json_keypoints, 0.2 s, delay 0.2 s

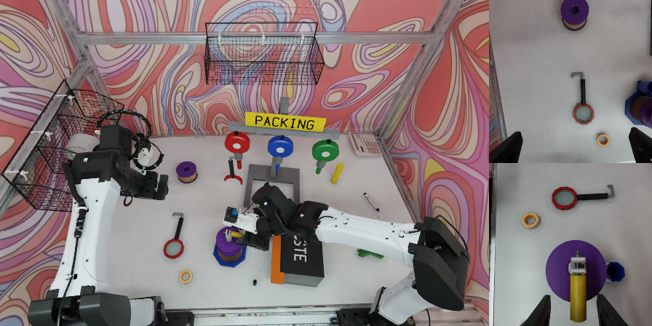R 206 71 146, 12 67 -73, 99 -16 2, 42. L 288 317 266, 40 -4 -92, -10 -99 0, 96. Camera -114 67 872, 63 -1 -78, -2 -100 0
{"right": {"points": [191.4, -9.4, 234.2, 175.4, 75.9, 145.8, 236.2, 66.0, 146.7]}, "left": {"points": [239.7, 322.0, 376.1, 281.6, 259.4, 266.0, 293.5, 375.2, 266.2]}}

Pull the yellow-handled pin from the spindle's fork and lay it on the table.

{"right": {"points": [193.2, -7.4, 231.4, 200.5, 73.1, 142.1, 220.2, 69.5, 142.7]}, "left": {"points": [239.6, 321.8, 376.0, 281.5, 259.4, 265.9, 293.2, 375.2, 266.2]}}
